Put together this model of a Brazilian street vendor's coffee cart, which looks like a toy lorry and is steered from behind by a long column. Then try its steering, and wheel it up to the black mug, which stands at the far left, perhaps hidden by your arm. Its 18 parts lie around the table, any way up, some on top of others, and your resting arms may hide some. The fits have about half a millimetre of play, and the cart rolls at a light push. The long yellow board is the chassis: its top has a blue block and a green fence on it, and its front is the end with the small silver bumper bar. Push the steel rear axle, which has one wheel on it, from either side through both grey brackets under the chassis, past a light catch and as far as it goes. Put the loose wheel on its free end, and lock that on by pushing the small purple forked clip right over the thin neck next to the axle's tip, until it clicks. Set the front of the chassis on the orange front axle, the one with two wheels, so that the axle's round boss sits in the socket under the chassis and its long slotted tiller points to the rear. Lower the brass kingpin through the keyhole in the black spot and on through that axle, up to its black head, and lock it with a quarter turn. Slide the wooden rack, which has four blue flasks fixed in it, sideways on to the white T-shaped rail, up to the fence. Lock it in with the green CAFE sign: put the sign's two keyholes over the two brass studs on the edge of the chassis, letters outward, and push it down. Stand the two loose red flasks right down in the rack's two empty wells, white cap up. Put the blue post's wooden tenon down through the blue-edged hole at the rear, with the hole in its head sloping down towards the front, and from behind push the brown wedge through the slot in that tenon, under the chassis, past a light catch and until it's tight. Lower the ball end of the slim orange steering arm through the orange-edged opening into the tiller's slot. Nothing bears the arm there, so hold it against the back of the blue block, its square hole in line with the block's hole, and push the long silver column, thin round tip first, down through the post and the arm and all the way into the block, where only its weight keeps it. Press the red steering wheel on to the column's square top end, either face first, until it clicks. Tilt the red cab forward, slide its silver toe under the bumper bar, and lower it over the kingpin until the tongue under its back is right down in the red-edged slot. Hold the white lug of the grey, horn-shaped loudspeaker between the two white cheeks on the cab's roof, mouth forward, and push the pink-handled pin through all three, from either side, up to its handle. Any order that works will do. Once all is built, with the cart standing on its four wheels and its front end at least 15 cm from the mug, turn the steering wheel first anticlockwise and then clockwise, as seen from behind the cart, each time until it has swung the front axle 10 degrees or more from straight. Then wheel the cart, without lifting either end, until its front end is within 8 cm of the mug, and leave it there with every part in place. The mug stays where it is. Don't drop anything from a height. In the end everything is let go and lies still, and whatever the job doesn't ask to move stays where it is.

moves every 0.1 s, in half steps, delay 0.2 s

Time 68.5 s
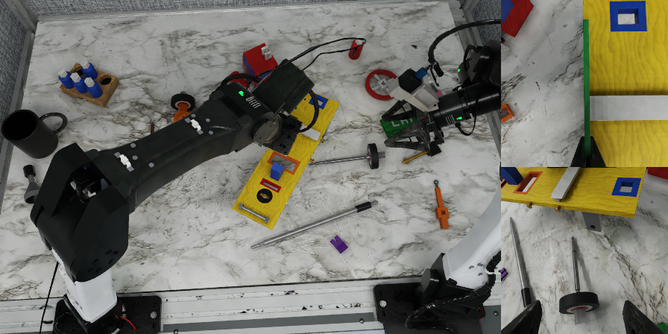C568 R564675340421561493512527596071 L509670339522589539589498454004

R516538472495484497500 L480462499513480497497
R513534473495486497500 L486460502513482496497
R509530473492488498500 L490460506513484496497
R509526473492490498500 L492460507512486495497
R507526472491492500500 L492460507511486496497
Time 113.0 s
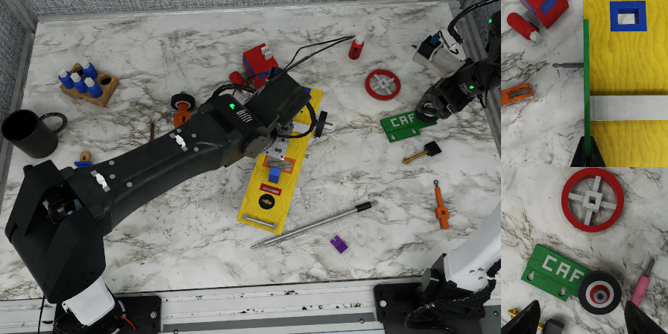C568 R593678362475593525573502568073 L504665337515587548595500469004

R553534493487512482500
R549528491488510483500
R549526491488510483500
R549526491488510483500
R549526491488510483500
R543524490489510486500
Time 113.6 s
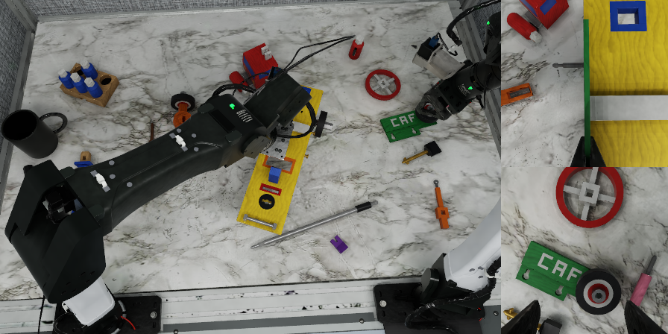C568 R594680362477595523574502567073 L504665337515587548595500469004

R531516491493506487500
R519508494496504491500
R510502498498502495500
R505500498
hold
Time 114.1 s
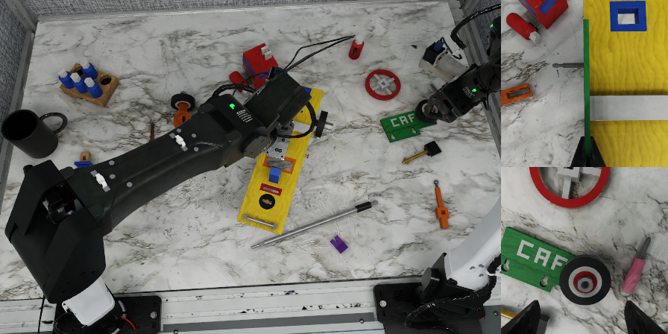C568 R600683361484597520577500564073 L504665337516586548595500469004

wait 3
R496500500
R496500500
R496500500
R496500500
R496500500 L493494492501510503497
R496500500 L487486482503520508497
R496500500 L478474473507532513497
L469458464512542513497
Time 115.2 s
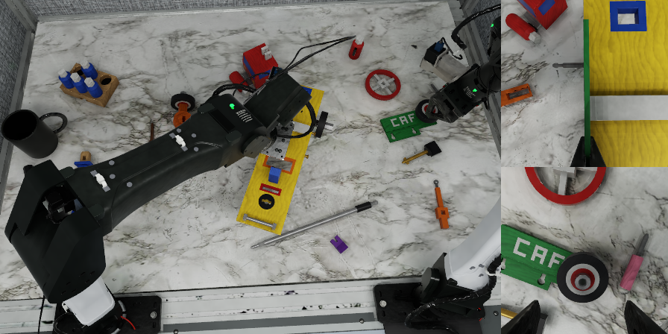C568 R600683361484597520577500563073 L504666337516587547594501467004

L464446460515548514497
L466444461518550513497
L466452461519552516497
L467462459520552519497
L467468459519552521497
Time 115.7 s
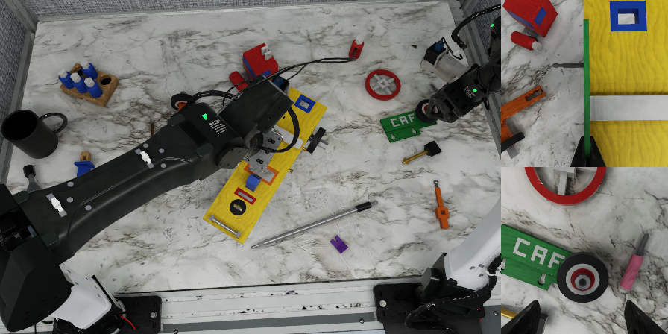C568 R600683361484597520578500563073 L498658330522584549581512443004

L469470460520552519497
L469472460522552520497
L467476459522552520497
L469478460522552520497
L472480462524552519497
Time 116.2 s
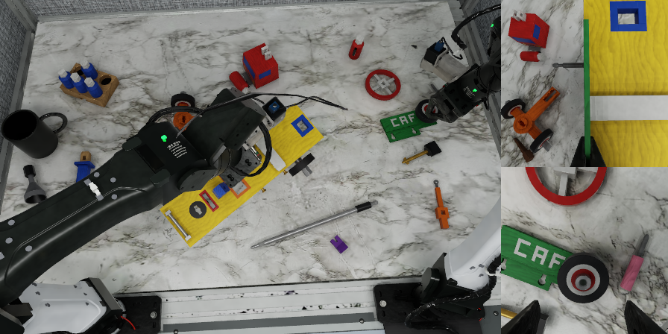C568 R600683361484597520577500563073 L491652323527581552558529424004

L472484462524550519497
L472490462524550519497
L474492462524550519497
L476494463526550520497
L478498464526550520497
